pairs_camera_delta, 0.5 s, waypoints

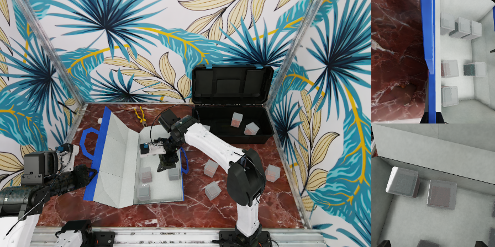R -114 153 784, -57 64 52, -32 -75 58, 76. L -321 171 676, 33 -1 94, 89 -34 -32, 5. Camera 884, 1 -62 -78

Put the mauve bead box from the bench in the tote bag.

R: position x=+201 y=+47 z=-32 rotation rx=+5.8 ry=+4.0 rz=-16.7 grip=+10 | L: position x=+0 y=+0 z=+0 rotation rx=+0.0 ry=+0.0 rz=-0.1 grip=-5
